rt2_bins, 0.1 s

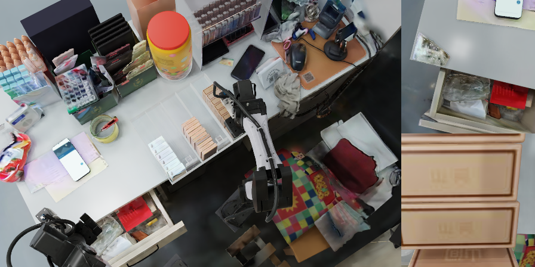R 193 -342 97, 12 -5 -99, -20 -98 2, 54. L 276 245 298, 47 -2 -88, -1 -100 1, 92. Camera 3 46 1442, 19 -20 -96, -72 -70 1

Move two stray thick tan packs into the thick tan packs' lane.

0 128 128 128 128 128 128 200 128 128 128 128 128 128 0
